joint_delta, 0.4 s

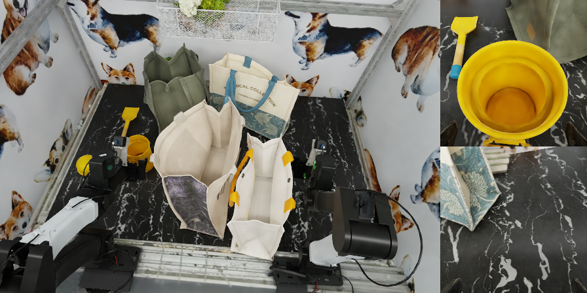R joints -5 84 19 37 -4 5, 365 -323 69, 88 0 -47, -6 -99 -11, 94. L joints -3 53 15 8 2 -1, 298 279 101, 85 -9 -52, -9 -100 2, 93. Camera -166 -35 884, 57 2 -82, 6 -100 2

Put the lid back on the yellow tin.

L553431678121506528501
